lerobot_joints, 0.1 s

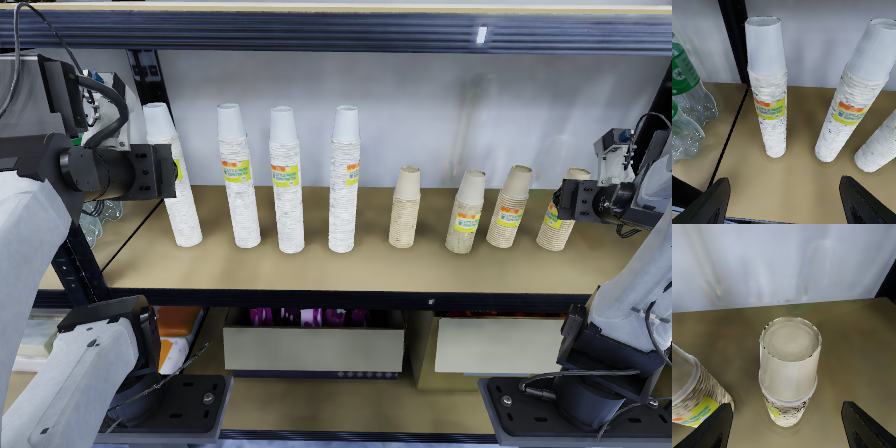R joints -36 70 23 20 -26 -13, 319 -413 126, 91 -12 -41, -13 -99 1, 78. L joints 18 18 32 -37 13 5, 213 300 221, 92 7 -39, 8 -100 0, 78. Camera -252 26 430, 84 0 -53, 1 -100 1
{"right_j1.pos": -36.5, "right_j2.pos": 70.1, "right_j3.pos": 23.2, "right_j4.pos": 19.9, "right_j5.pos": -26.1, "right_j6.pos": -13.5, "right_grip.pos": 85, "left_j1.pos": 18.0, "left_j2.pos": 18.0, "left_j3.pos": 31.6, "left_j4.pos": -36.8, "left_j5.pos": 12.6, "left_j6.pos": 5.1, "left_grip.pos": 84}

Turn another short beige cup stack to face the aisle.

{"right_j1.pos": -30.1, "right_j2.pos": 79.2, "right_j3.pos": 27.0, "right_j4.pos": 27.1, "right_j5.pos": -14.9, "right_j6.pos": -7.5, "right_grip.pos": 79, "left_j1.pos": 18.0, "left_j2.pos": 18.0, "left_j3.pos": 31.6, "left_j4.pos": -36.8, "left_j5.pos": 12.6, "left_j6.pos": 5.1, "left_grip.pos": 85}
